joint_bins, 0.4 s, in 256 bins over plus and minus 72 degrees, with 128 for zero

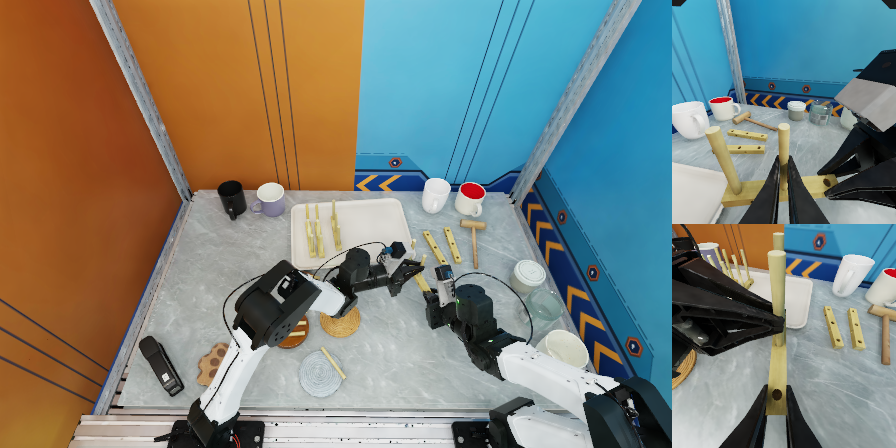R joints 22 66 18 17 2 1, 307 -188 89, 81 29 -51, 34 -94 1, 18. L joints -43 131 70 60 31 -1, 361 -160 130, 26 -97 -1, -97 -26 2, 8. Camera -129 51 874, 65 0 -76, 0 -100 0

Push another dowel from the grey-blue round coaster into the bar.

127 128 128 129 127 127 0 128 128 128 128 127 128 78
